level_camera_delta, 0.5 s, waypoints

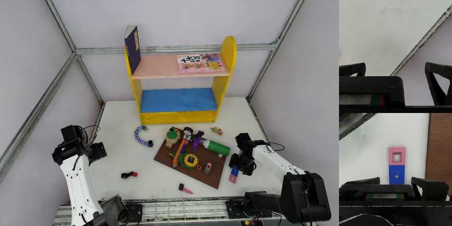R 351 837 308, 1 100 -1, -88 1 48, 61. L -361 660 304, -21 91 34, -87 -2 -49, 87. Camera 877, -1 76 65, 100 2 0

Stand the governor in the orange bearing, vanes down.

R500519504502501501501 L499498499501499501499
